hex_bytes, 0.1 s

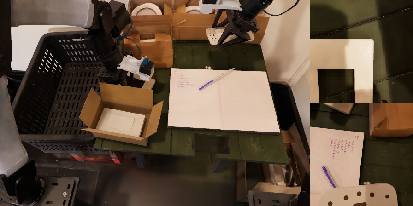R 153 401 451, -51 86 1, -2 -2 100, 66. L -101 528 388, 27 95 -15, -37 -4 -93, 37. Camera 550, -3 85 52, 100 4 0

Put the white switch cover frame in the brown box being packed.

8008008008008008005DF7FF7FD7FD7FB7F87FD992
